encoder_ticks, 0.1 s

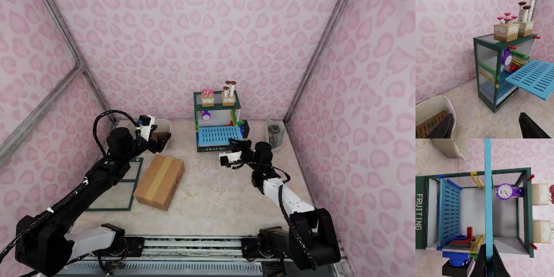R joints 11 70 36 26 -24 -90, 376 -165 240, 81 57 -14, 15 2 99, 6. L joints -18 67 52 5 17 4, 370 133 309, 81 -56 -18, -57 -82 -1, 77. Camera -145 -62 880, 64 0 -77, 1 -100 0
2168,2848,2463,2339,1775,1029,6,1845,2815,2641,2110,2242,2088,77

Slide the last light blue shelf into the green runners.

2169,2857,2469,2365,1775,1030,0,1845,2812,2641,2107,2240,2088,78
